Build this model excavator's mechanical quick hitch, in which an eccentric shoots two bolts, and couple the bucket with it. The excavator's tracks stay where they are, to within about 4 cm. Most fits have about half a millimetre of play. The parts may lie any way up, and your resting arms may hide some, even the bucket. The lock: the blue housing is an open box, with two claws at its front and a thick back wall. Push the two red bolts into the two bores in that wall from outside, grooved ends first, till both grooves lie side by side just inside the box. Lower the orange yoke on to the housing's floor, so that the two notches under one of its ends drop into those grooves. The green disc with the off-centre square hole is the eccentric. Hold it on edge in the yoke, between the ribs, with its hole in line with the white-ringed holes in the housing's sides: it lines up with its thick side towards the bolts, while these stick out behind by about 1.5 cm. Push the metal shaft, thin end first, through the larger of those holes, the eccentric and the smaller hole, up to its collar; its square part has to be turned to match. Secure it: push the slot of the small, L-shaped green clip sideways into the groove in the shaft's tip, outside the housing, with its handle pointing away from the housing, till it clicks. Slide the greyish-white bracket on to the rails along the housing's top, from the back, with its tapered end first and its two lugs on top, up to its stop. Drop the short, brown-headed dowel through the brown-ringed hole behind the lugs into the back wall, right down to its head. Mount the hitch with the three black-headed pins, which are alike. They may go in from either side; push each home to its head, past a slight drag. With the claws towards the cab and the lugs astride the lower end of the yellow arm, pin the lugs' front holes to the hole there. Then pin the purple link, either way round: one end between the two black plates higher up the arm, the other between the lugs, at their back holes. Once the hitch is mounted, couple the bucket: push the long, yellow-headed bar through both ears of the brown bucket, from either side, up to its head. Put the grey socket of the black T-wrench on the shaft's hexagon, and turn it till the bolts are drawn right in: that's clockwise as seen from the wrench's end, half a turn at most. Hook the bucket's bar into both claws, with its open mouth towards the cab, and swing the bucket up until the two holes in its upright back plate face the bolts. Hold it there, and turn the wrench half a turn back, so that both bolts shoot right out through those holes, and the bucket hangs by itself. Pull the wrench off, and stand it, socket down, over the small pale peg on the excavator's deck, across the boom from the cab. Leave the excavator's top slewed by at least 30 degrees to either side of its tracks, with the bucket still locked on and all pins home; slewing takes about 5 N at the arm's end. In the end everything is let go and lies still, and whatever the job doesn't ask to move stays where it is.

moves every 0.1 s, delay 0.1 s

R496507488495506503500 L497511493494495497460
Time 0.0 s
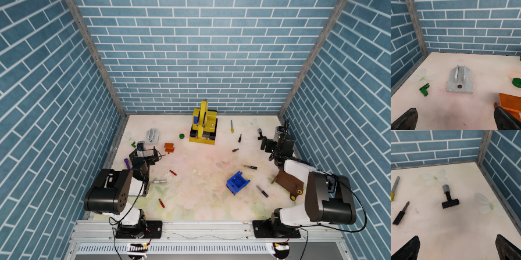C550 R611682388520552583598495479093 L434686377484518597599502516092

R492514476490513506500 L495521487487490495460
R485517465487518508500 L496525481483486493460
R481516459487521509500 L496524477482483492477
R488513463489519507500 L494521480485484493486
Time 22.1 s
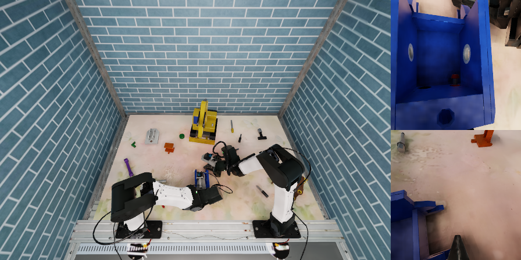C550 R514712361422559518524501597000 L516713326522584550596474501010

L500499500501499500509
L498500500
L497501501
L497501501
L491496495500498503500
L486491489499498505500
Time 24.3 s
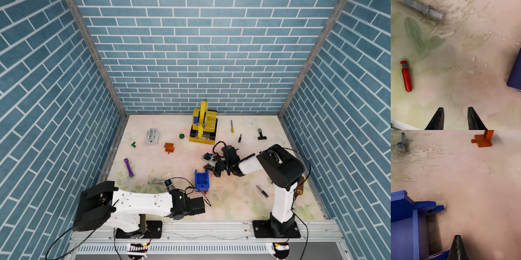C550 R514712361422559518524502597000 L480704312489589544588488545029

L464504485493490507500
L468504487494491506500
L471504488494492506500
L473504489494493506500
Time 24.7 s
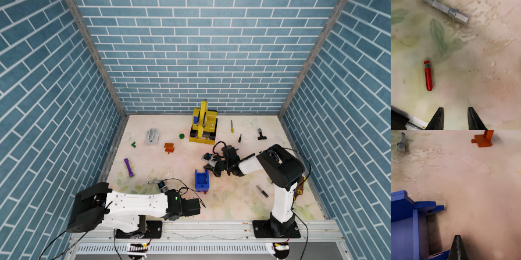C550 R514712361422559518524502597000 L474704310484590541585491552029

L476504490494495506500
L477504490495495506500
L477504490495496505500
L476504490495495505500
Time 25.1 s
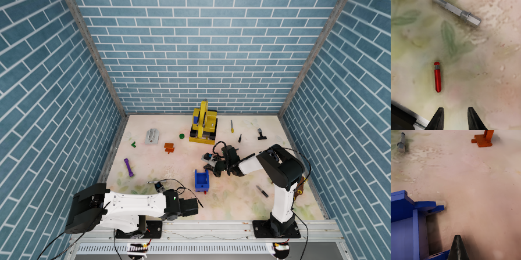C550 R514712361422559518524502597000 L471704309481590540583493556029

L478504491495496505500
L481504492495497505500
L484504492495498505500
L485503492495498505500
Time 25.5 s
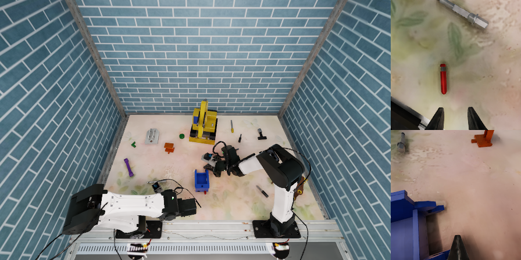C550 R514712361422559518524502597000 L469704309480590539581493558029

L485503492495498505500
L486503493495498504500
L488503494496499504500
L492501495497499502500
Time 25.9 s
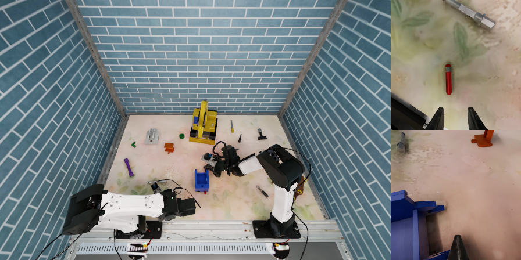C550 R514712361422559518524502597000 L467705308477590536581497559029

L496501497
L498500499
hold
hold
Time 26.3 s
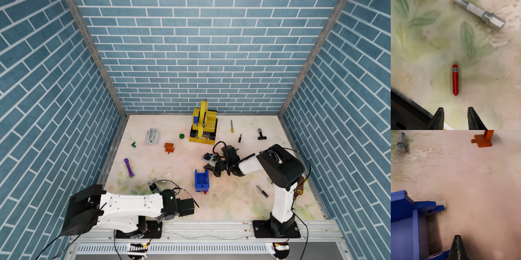C550 R514712361422559518524502597000 L465705307476591534580499560029

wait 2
L502505502
L503510504501501499500
L503516505
L504518506
L505516506502501498500
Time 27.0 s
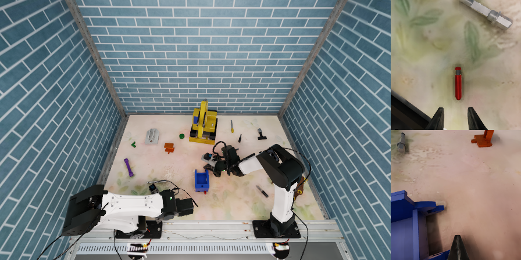C550 R514712361421559518524502597000 L463708307474591533580500560029

L507511506502502497500
L507509506502502497500
L506508506502502498500
L504509506
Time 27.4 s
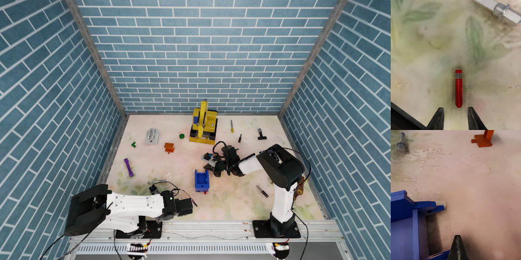C550 R514712361422559518524502597000 L463711307475591533580500561029

L504509506
L503507505502501500500
L503506505
L503504505
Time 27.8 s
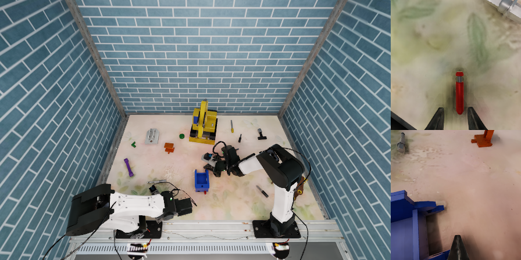C550 R514712361422559518524502597000 L463714308475591533580500561029

L503502505
L504501504
L504501504
L504501504
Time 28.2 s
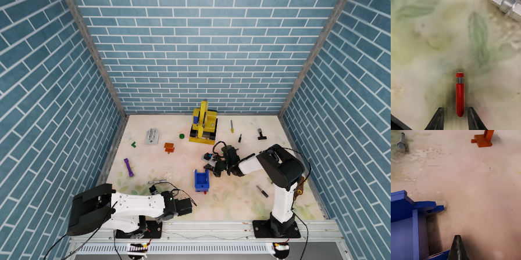C550 R514712361422559518524502597000 L463714308475591533579500561029

L504501504
L503500504
L502500503
L501499502
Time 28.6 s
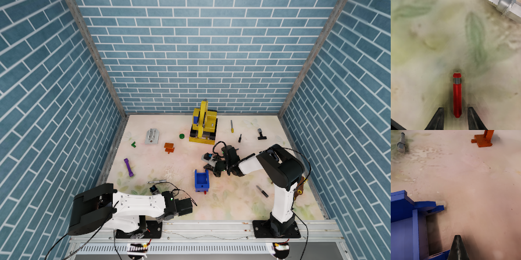C550 R514712361422559518524502597000 L463715308475591534580499560029

hold
hold
hold
hold
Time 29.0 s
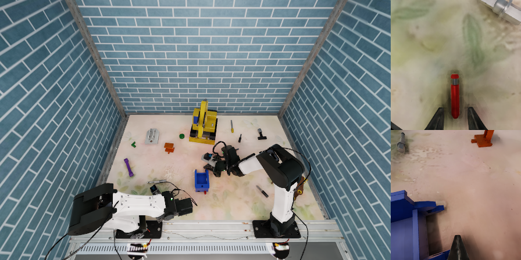C550 R514712361422559518524502597000 L463715309476590535580498560029

L500500500499500500471
L500500500499500500471
L500500499499500500488
L500500499500499500492
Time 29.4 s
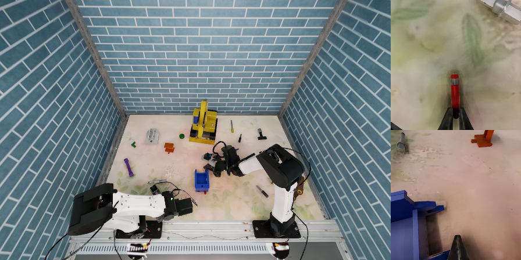C550 R514712361422559518524502597000 L463715309476590535581499559009

L500500499500499500492
L500500500500499500492
L499491498499501502492
L498482497498503504492
L512475499499508502492
L525472501500512500492
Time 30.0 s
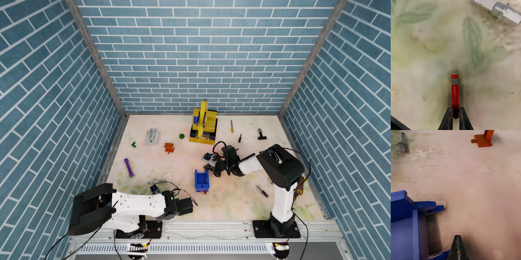C550 R514712361422559518524502597000 L464712309474590535581500559009

L524478501500512500492
L528484501500514501492
L532489501500517502492
L540490502501519501492
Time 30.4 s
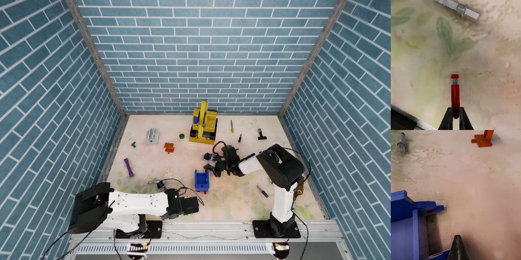C550 R514712361422559518524502597000 L472706309480591537587499549009

L546492503501520499492
L550495504502520497492
L547498503502519497492
L549502503502519497492
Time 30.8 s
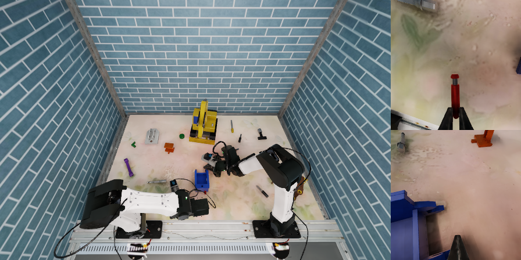C550 R514712361422559518524502597000 L484705309486591539594500533009

L550505503502519497492
L548506503502518497492
L544507504502517496492
L538506504502515496492
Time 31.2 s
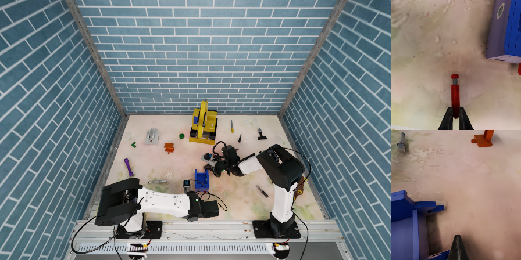C550 R514712361422559518524502597000 L496708310492591541599501517009

L533506504502512496492
L530504503502510497492
L525502503502508497492
L521500505502506497492
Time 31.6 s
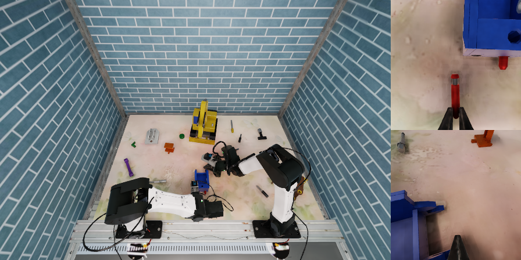C550 R514712361422559518524502597000 L502711310496591541600501507009

L517500506502505497492
L515501508502504497492
L515501509502503497492
L513500510502502497492
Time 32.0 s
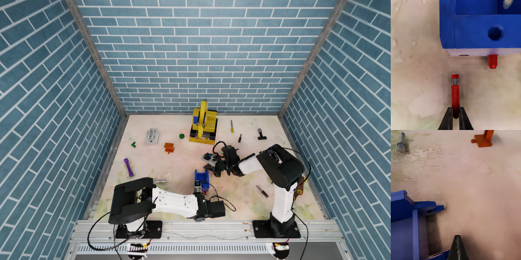C550 R514712361422559518524502597000 L505712311498591541600501502009

L510499511502501497492
L510498509502501497492
L509498507502500497492
L509498505502500497492
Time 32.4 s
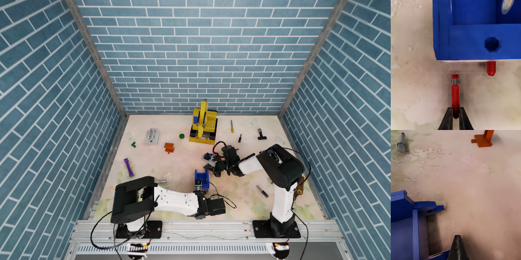C550 R514712361422559518524502597000 L505713313498591542600501502009

L509498504502500497492
L509498504502500497492
L508498504502500497492
L508498504
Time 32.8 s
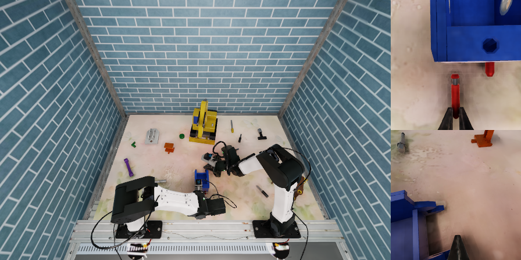C550 R514712361422559518524502597000 L506713313499591542600500502009

L506497503
L504498502
hold
hold
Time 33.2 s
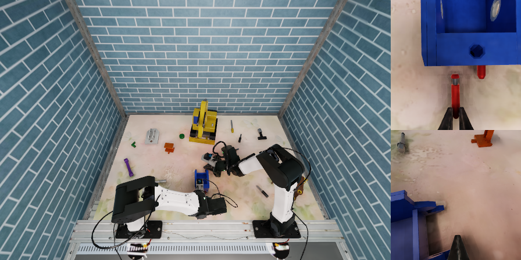C550 R514712361422559518524502597000 L508712314501590543600498502009

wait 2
R501500501 L499500501
R501500502500501500500 L499501501
R501500502 L499501502
L499501502
L499501502
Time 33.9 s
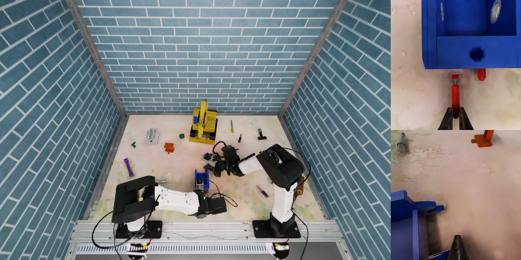C550 R514712361422559518524502597000 L508712315501590543600498502009

L499501502
hold
hold
hold
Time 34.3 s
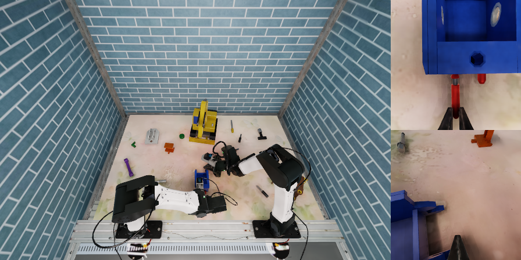C550 R514712361422559518524502597000 L508712315501590543600498502009

hold
L499501499
L498501499
L498501499
L498501499
L498501499
L498501499
L498501499
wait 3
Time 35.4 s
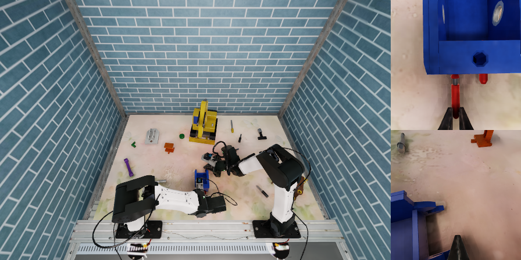C550 R514712361421559518524502597000 L507712315501590543600498502009

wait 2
L501499501
L501499503
L501499505
L501499507
L501499508
L502499507
L502499505
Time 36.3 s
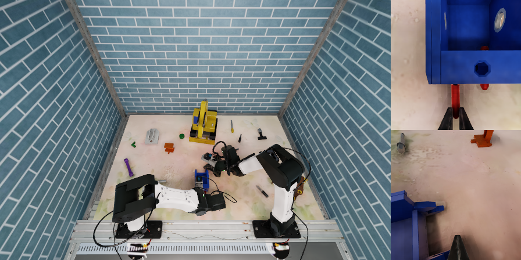C550 R514712361421559518524502597000 L507712317500590543600499502009

L502499503
L502499502
L502499502
L503499502
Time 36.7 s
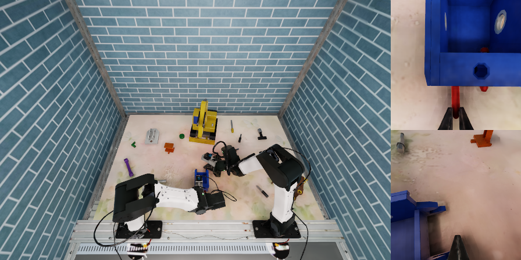C550 R514712361422559518524502597000 L507712318500590543600499502009

L503499501
L503499501
L502499501
L502499501
L502499500
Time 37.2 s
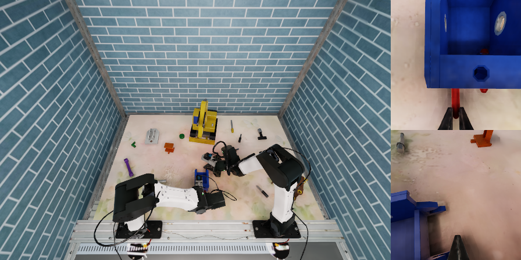C550 R514712361422559518524502597000 L507712318500590543600499502009

L502499500
L502499500
L502499500
L502499500
L502499503500502500492
L502499506500504500492
L501499511500504500492
L500499512500504500492
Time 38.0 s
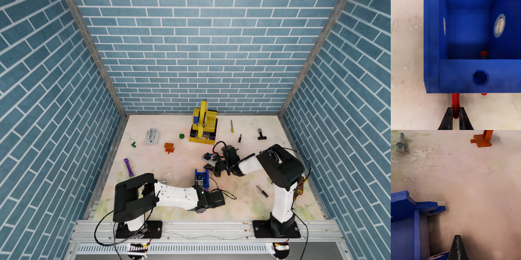C550 R514712361422559518524502597000 L507712320501590543600499500009

L500499510500504500492
L500499507500503500492
L499499507
L499500507
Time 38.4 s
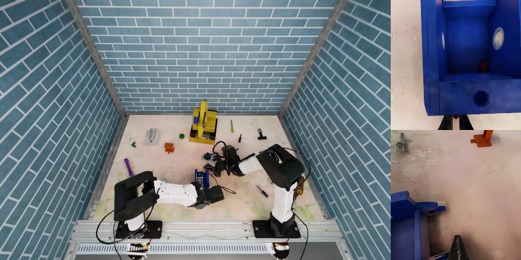C550 R514712361422559518524502597000 L507712323501590543600500498009

L499500508
L499500507
L499500505
L499500504
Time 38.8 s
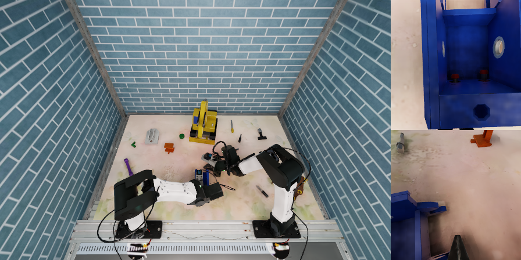C550 R514712361422559518524502597000 L506712325502590543600499497009

L499500502
hold
hold
hold
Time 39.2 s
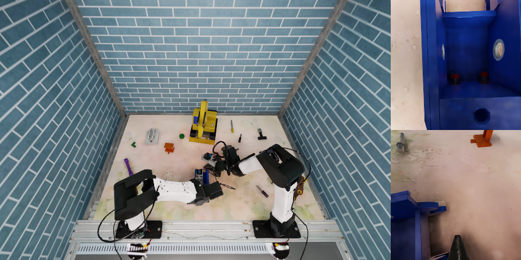C550 R514712361422559518524502597000 L506712326502590543600499497009

L500499502
L500499504
L501499504
L501499504
L502499502
L502499502
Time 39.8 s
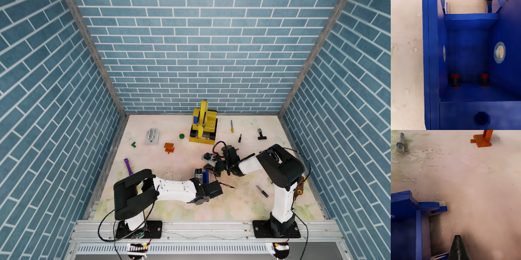C550 R514712361422559518524502597000 L506712326502591542600500497009

L502499502
L502499501
L502499501
hold
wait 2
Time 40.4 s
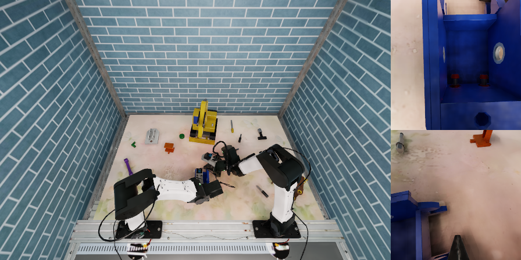C550 R514712361422559519524502597000 L506712327502591542600499497009

hold
L500500500500499500514
L500500500500499500511
L500500500500499500509
L498501500
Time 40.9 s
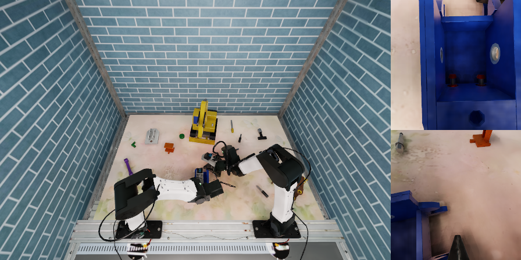C550 R514712361422559519524501597000 L507712327502590543600499497020

L498502500
L498502500
R503499502 L493494493499500503500
R506498504499499499500 L488486486498499505500
R512494505 L483474480496501508500
R518489503 L480463477495502509500
R515490499 L482468482496502507500
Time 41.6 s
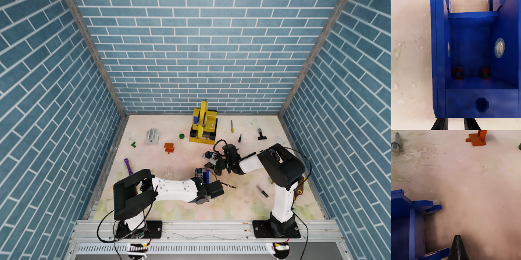C550 R517712364423560519526502597000 L505708325498591541600503497020

R513484496 L475468487492503508500
R512480494501497501500 L468470490488504510500
R513480494501497501500 L468468490486506510500
R513483494 L467467500485507508500
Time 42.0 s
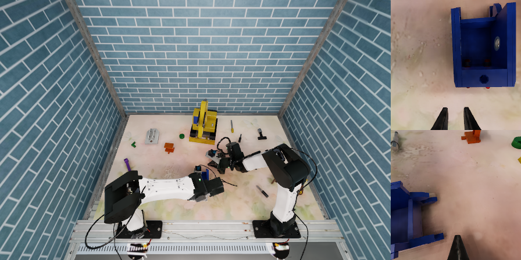C550 R521710365423561519526502596000 L501698323494593537600509495020

R511489493 L466470506485509507500
R508492491499497501500 L467475510485509506500
R506493491 L471481515486510503540
R503493492 L475485519487510501540
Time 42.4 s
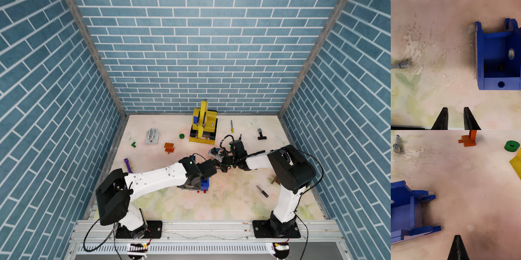C550 R524707365423561520526502596000 L492689329489596527599513493029

R502493492 L477488524488509499539
R502494492 L485491516491509499519
R502494492 L488497517491509499510
R502494493 L488503520491508499500
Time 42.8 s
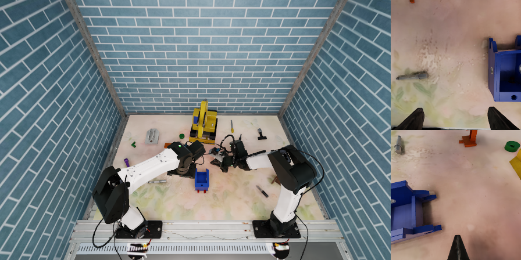C550 R524707365423560519526503597000 L485685340491597521599512490077

R502495495 L486504528490506498500
R501497497 L489502523492505498500
R501500498 L491503523493506497500
R500501498 L491504524493505497500
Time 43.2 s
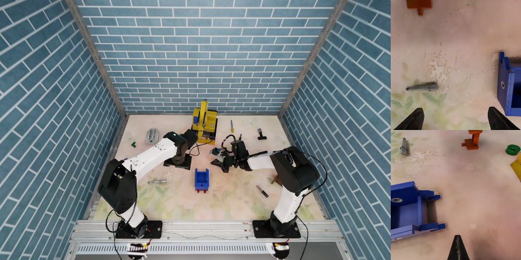C550 R524705364422560518524502597000 L480686350490598515599511489077

L489506530492504497500
L491505522494503497500
L492506521494504496500
L492506522494505496500
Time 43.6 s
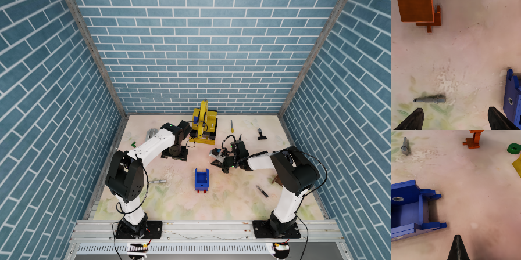C550 R524705363422560518524503597000 L475687361491599511599510489077

L491508532494504495500
L493508522494503496500
L493509520494504496500
L493508521494504495500
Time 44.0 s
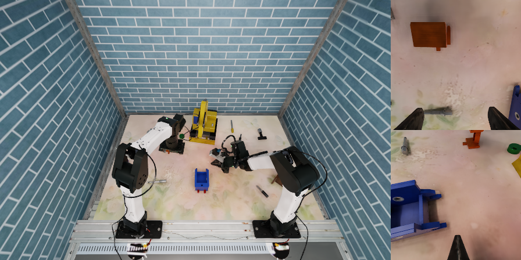C550 R524705363422560518524503597000 L471690371492599508599508489077

L491509530494504495500
L492509522494503495500
L493510518494504495500
L496508513494504495500
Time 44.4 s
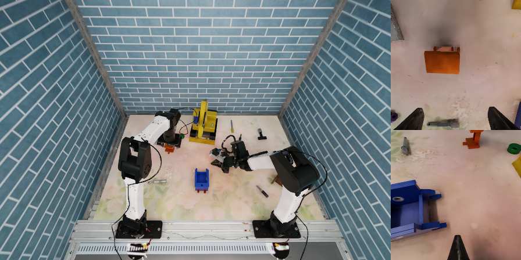C550 R524705363422560518524503597000 L466692382494600506599506489077

L497507516495504495500
L496508514495503495500
L497507508495503496500
L500505502495503496500
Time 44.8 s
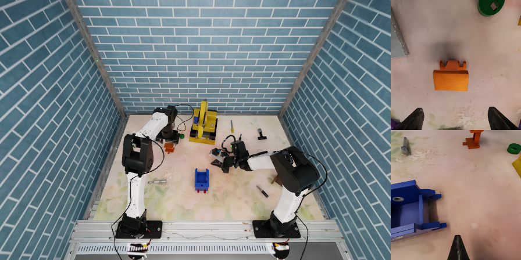C550 R524705363422560518524503597000 L464694390496600505599504488077

L501504501495503496500
L502504501496503496500
L501505502496502496500
L501505501496502496500
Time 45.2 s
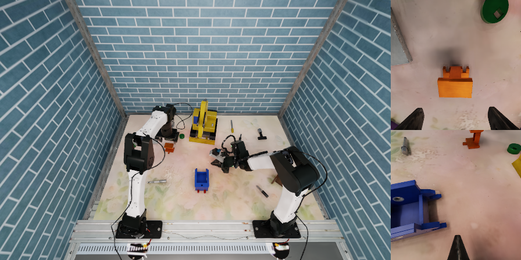C550 R524705363422560518524503597000 L463695392497600504599504487077

L501505502497501496500
L502505502497501496500
L503504499497502496500
L504504498497502496500
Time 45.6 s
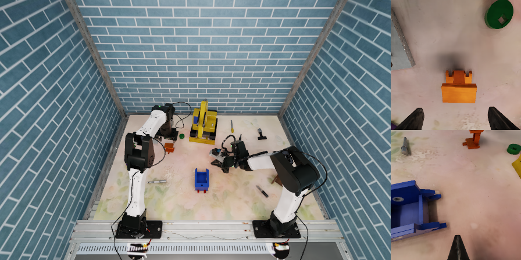C550 R524705363422560518524503597000 L461696395497600504599503488077

L505503496497502496500
L505503495497502497500
L505503495497502497500
L505503495497502497500
